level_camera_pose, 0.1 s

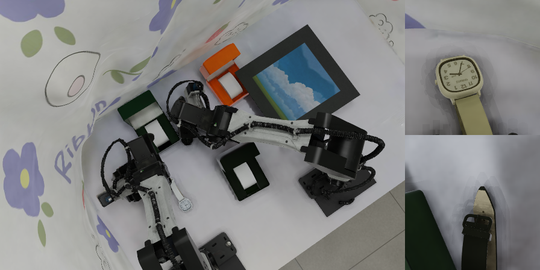R -51 945 133, -40 91 11, 91 38 13, 35. L -242 945 -41, -69 69 -21, -47 -20 86, 44. Camera 977, 0 99 11, 100 0 0
R487736283460591511591538513035 L439736240431569479453480586044

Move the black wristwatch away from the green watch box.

R487736283460591510591538514035 L439737240431569480453479586044
